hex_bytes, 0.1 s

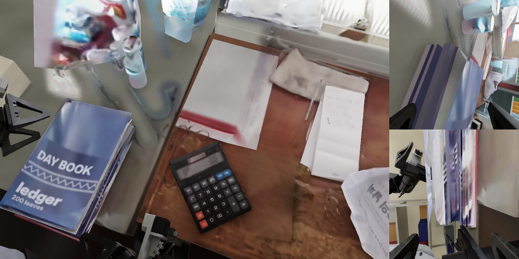R -181 643 63, -75 22 62, 22 97 -9, 92. L -328 598 295, 76 55 35, 54 -83 12, 91. Camera 697, 0 90 43, 100 0 0

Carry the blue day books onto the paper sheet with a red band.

800800800800800800000800800800800800800000
